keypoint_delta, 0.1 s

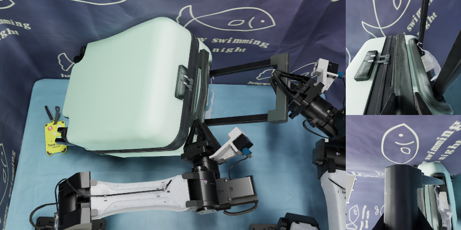R 236 686 389, -72 -5 69, 1 100 9, 33. L 64 764 302, -9 8 99, 57 82 -1, 26. Camera 1061, 0 92 40, 100 0 0

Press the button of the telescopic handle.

R512545511501529508504520497 L511511496489490498522530500
